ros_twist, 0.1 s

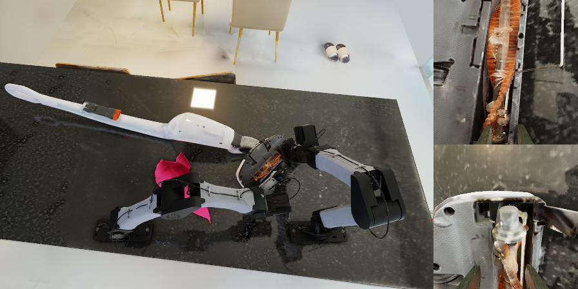R 298 -241 58, 46 30 -84, -59 -60 -54, 42. L 169 -138 40, 74 -10 -67, -52 -71 -47, 24. Camera -198 28 989, 50 -1 -87, 0 -100 1

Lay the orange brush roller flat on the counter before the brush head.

right_twist: {linear: {x: -0.005, y: -0.003, z: -0.001}, angular: {x: 0.02, y: 0.01, z: -0.03}}
right_gripper: {position: 0.042}
left_twist: {linear: {x: 0.007, y: -0.002, z: 0.015}, angular: {x: -0.03, y: 0.00, z: 0.01}}
left_gripper: {position: 0.022}
